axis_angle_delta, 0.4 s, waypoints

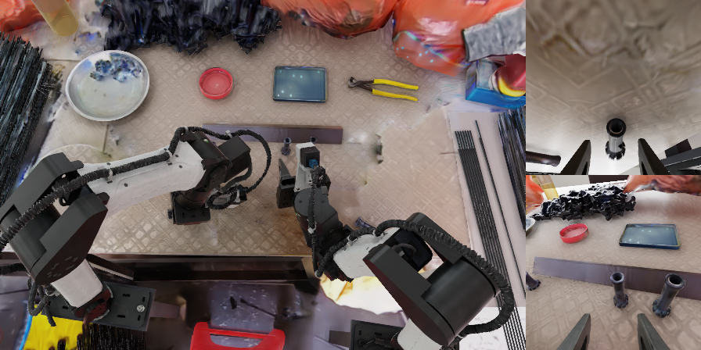R 330 -38 57, 87 37 -32, 35 -93 -13, 41. L 204 172 26, -9 31 -95, -95 -32 -1, 42. Camera 8 -14 853, 34 4 -94, 14 -99 1

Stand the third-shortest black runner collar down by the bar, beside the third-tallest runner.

right position: -2.3 -3.5 1.2; rotation: 0.45 0.58 -0.68 23.0; gripper: 4.2
left position: -0.3 0.3 -1.0; rotation: 0.60 0.77 -0.21 1.4; gripper: 0.0
